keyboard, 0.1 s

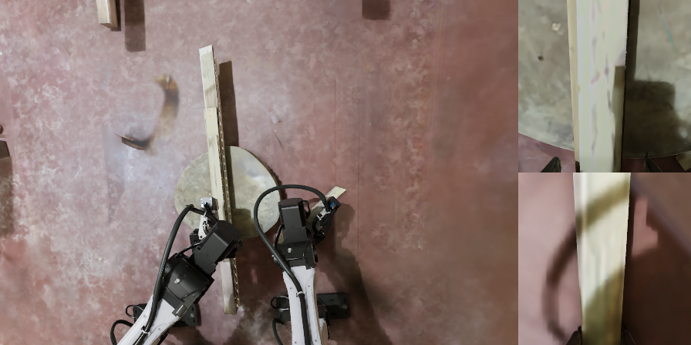R 6 889 -174, 14 98 13, 70 0 -72, 24. L -211 781 -189, -2 98 19, 100 0 10, 51. Camera 903, -14 99 -5, 99 14 0

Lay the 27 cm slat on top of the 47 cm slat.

R> r11 w1 i1 x15 L> a3 r9 i1 l1
